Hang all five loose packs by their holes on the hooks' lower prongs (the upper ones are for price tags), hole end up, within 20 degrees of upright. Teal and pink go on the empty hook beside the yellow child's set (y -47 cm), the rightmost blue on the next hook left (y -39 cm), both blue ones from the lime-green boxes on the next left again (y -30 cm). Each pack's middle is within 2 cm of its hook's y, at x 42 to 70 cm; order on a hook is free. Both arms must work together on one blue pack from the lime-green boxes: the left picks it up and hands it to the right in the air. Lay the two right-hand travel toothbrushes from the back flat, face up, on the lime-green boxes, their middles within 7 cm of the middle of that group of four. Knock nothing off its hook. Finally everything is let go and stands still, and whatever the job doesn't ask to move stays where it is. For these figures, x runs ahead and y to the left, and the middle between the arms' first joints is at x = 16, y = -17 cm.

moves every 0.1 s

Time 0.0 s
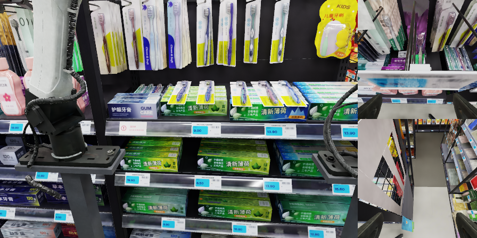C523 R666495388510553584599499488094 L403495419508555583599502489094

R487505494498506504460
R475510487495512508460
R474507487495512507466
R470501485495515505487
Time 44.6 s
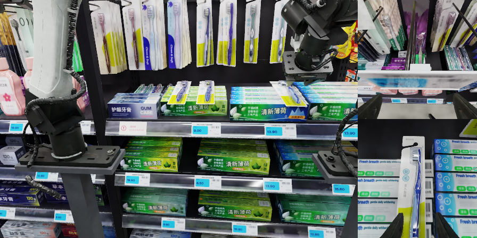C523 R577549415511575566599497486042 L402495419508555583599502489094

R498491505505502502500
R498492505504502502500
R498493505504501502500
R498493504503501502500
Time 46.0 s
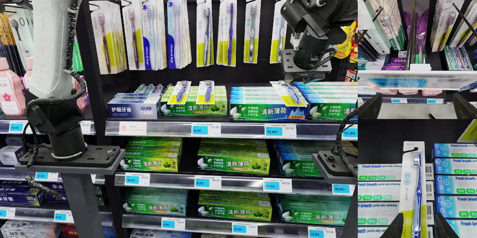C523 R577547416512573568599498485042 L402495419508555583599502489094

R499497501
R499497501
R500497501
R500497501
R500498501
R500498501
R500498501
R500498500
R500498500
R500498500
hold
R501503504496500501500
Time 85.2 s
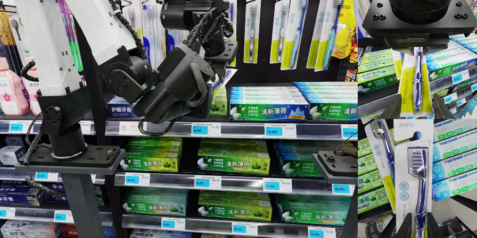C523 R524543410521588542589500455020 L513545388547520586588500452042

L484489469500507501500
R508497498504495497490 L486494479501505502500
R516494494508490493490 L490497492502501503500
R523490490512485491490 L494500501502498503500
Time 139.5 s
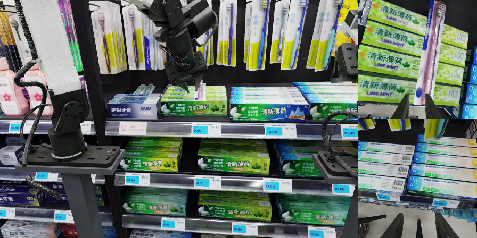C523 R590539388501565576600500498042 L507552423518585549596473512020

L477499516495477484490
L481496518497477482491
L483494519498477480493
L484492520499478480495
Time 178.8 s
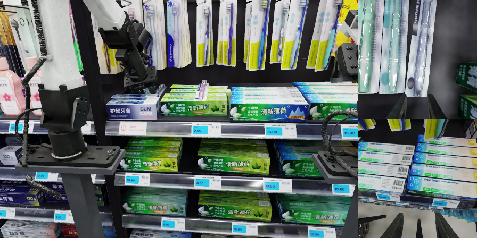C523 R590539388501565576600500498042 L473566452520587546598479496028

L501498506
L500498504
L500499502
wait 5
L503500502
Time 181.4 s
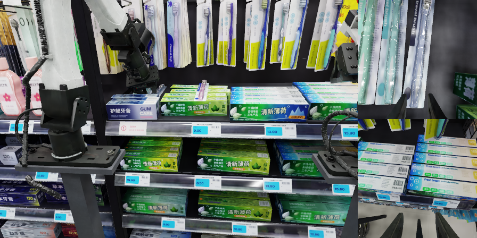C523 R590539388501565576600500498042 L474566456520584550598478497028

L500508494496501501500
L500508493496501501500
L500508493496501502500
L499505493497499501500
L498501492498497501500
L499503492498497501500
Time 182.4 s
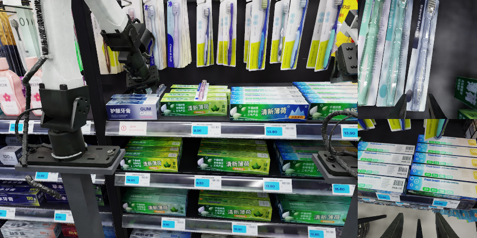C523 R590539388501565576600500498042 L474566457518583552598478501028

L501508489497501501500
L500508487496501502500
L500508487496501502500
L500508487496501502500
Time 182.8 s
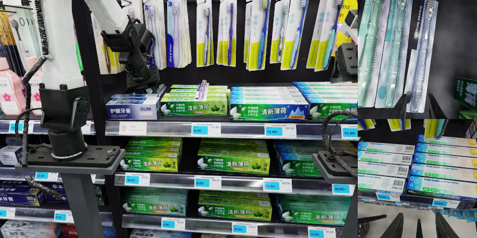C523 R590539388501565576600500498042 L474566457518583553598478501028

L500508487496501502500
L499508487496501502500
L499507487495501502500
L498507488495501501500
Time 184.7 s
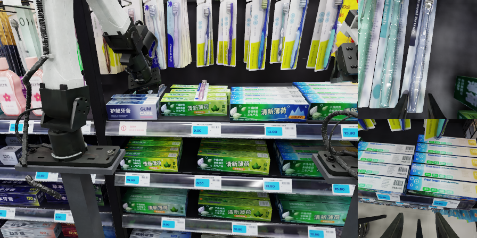C523 R590539388501565576600500498042 L475568456518583552598479500025

L495505491497500501490
L495504492497501501490
L495504492497501501490
L496504492497501501491
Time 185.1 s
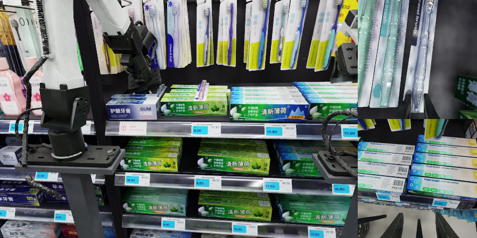C523 R590539388501565576600500498042 L475568456518584552598479500017

L496504492497501501495
L496504492497501501495
L496504492497500501495
L496504492497501501505
L496504492
L496504492
L496504492
L496504492
L496504492
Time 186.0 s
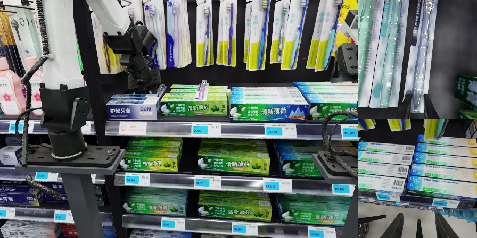C523 R590539388501565576600500498042 L475568456518584552598479500017

L495492494500500500500
L494480495504500500500
L493469493505500499500
L493459495507500499500
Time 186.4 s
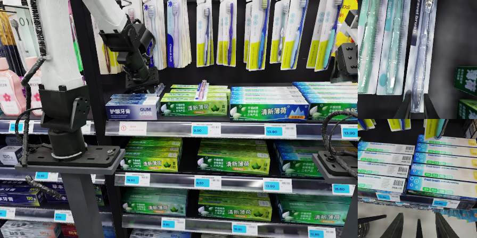C523 R590539388501565576600500498042 L474565452518583552598479499017

L493452488506499498500
L491451478503499499500
L493462467
L496475459501500500500
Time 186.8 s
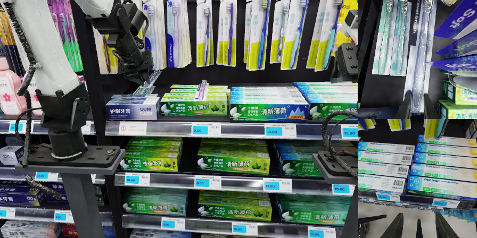C523 R590539388501565576600500498042 L472552445520581555598478497017

L497488464
L507492466500499500500
L515489471501498500500
L515488480502497499500
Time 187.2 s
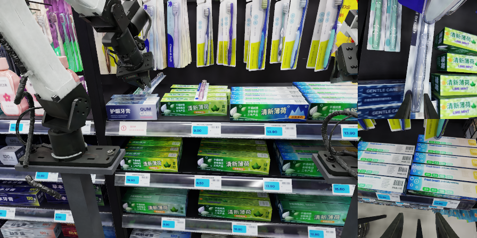C523 R590539388501565576600500498042 L475551432522583552598479492017

L518488483502495498500
L522490485502494499500
L524490486503495499500
L528490492503493498500
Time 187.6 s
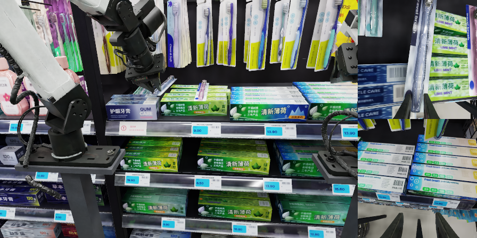C523 R590539388501565576600500498042 L483552424522584549598481489017

L528489499504491497500
L531489503504492497500
L524483509505492496500
L523480513506492495500
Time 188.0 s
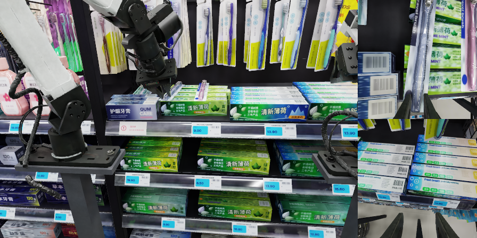C523 R590539388501565576600500498042 L490554420520586548598483491017

L522481513506492495500
L523484511506494495500
L522484511506494495500
L520483513506494495500
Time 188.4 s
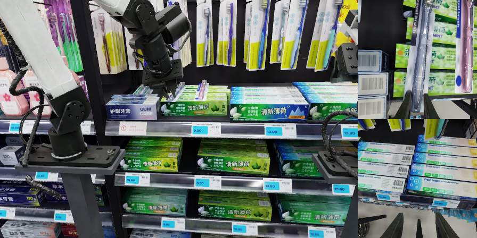C523 R590539388501565576600500498042 L493555419518586548598484493017

L522482513506495494500
L521482512506495494500
L521483512506496494500
L522483512505496494500
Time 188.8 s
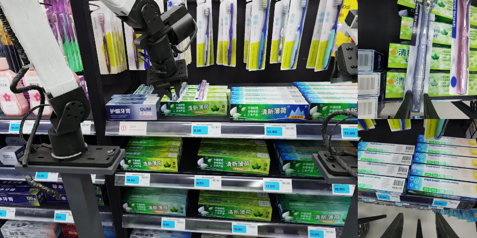C523 R590539388501565576600500498042 L496556419517586548599484494017

L520482512505496494500
L517482512505496494500
L514483511505497494500
L513483511506497495500
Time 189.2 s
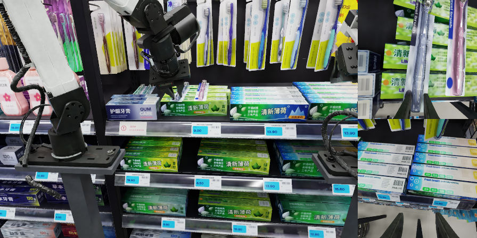C523 R590539388501565576600500498042 L497555419517586548598484494017

L513483511506497495500
L513483512506497495500
L513483512505496494500
L512483512505496494500
L512483512505496494500
L512483512505497495500
L512483512505497495500
L512483512505497495500
L512483512506497495500
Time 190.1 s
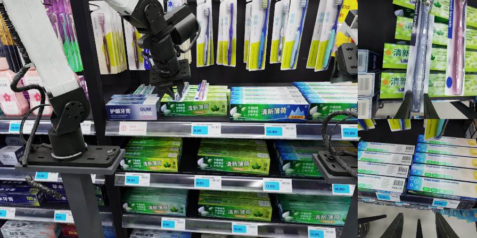C523 R590539388501565576600500498042 L497555419517586548598483494017

L500500500500500500500
L500500500
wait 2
L503497503501499499500
L508489508504497496500
L511485511505496495500
L511485511505497495500
L511485510505497495500
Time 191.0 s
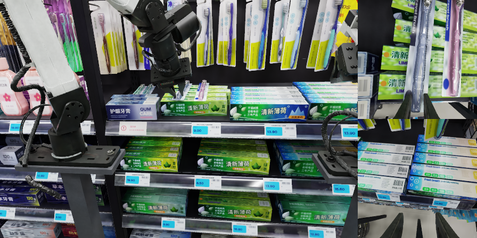C523 R590539388501565576600500498042 L498555420518586549598483495017

L509486509505497496500
L509487509505497496500
L509487509505498496500
L509487509505498496500
L509487509505498496500
L509487509505498496500
L509487509505498496500
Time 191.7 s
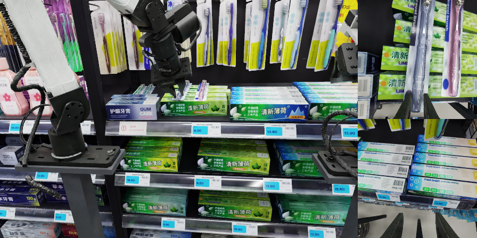C523 R590539388501565576600500498042 L498554420518585549598483495017

L509487509505498496500
L509488508504498496500
L507491507503498496500
L505495505502499497500
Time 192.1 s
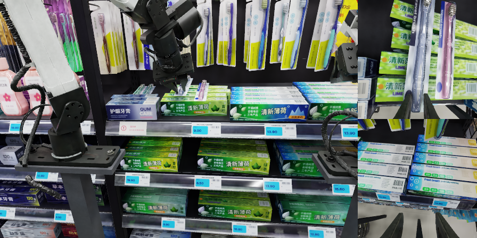C523 R590539388501565576600500498042 L500552422519584551598481496017

L503497503
L503497503
L503497503
L503498503
L503498503
L502498503
L502498503
L502498503
L502498502
L502498502
L502498502
L501498502
L502498502
L502498502
L501498502
L501498502
L502498502
L502498502
L501498502
L501498502
L502503502500499499490
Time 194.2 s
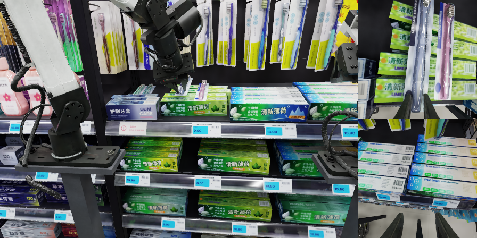C523 R590539388501565576600500498042 L500552422519583552598480496017

L501507502
L501511502
L500514501499499500490
L499513500
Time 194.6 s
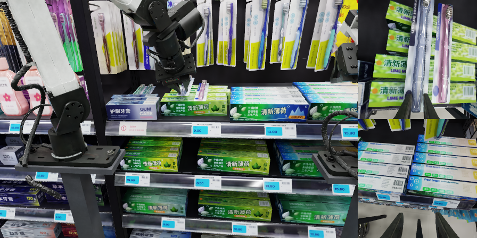C523 R590539388501565576600500498042 L502553423520583552598479496016

L496512498
L495509498499500500518
L495508497499500500518
L494509497498500501514
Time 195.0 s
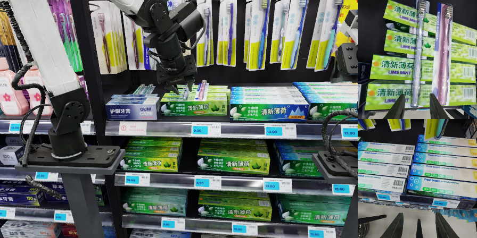C523 R590539388501565576600500498042 L502553423520583553598478496033

L494509496
L494509496
L494509496
L493498492
L493487488
L488481478502504505517
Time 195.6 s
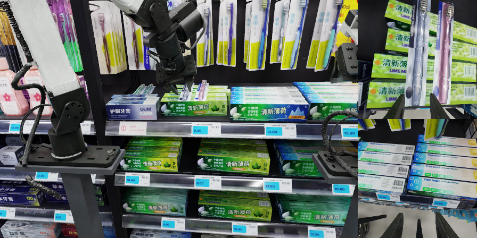C523 R590539388501565576600500498042 L502552422520583552598479495037

L485475470506509507517
L481476466509512510509
L474482467509513513500
L469492467510514516500
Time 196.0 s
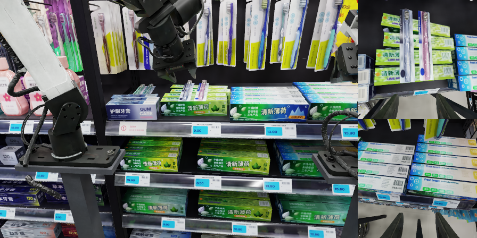C523 R590539388501565576600500498042 L502541413527577558596480481050

L466496468510515518500
L467496470511516517500
L469494472511516516500
L473501482508511515500
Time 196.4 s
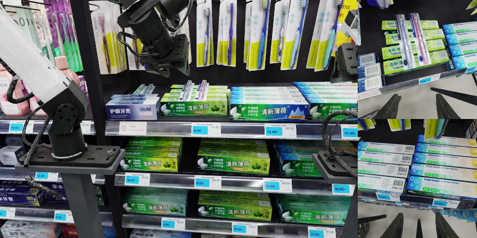C523 R590539388501565576600500498042 L499535403532572562593489464050

L477508491505506513500
L479514499503502512500
L482514499501501511500
L484513498501501509500
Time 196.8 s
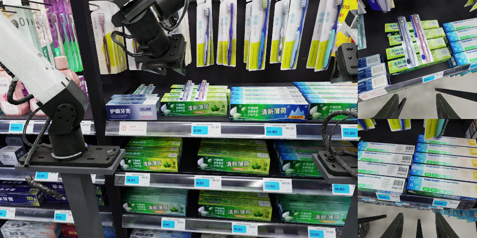C523 R590539388501565576600500498042 L497535403531571564592494462050

L485512498500501509500
L486512498500502508500
L486512498500502508500
L487512497500501508500
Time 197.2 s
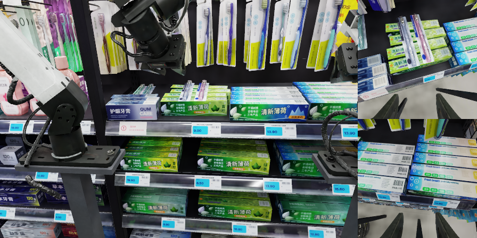C523 R590539388501565576600500498042 L496535403530571564592495462050

L487512497500501507500
L486512498500501507500
L486512498499501507500
L486512498499501507500
L486512498499501507500
L486512498499501507500
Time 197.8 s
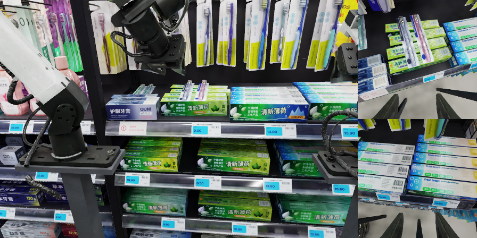C523 R590539388501565576600500498042 L496535403530571564592495461050

L486512498499501507500
L488510498500501506500
L492506498500501504500
L496502499
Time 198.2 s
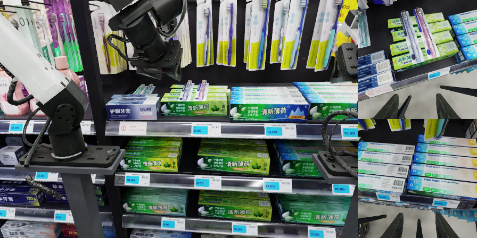C523 R590539388501565576600500498042 L494537402527573563592500461050

L498501500
hold
hold
hold
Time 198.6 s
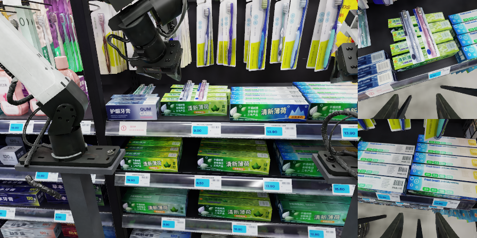C523 R590539388501565576600500498042 L494538402527573563592500461050

hold
hold
hold
hold
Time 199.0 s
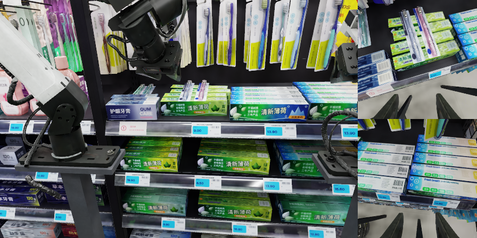C523 R590539388501565576600500498042 L493538402527573563592500461050

hold
hold
hold
hold
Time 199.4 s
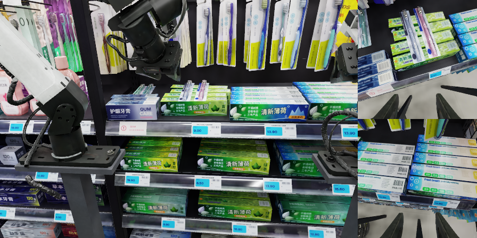C523 R590539388501565576600500498042 L493538402527573563592500461050

done
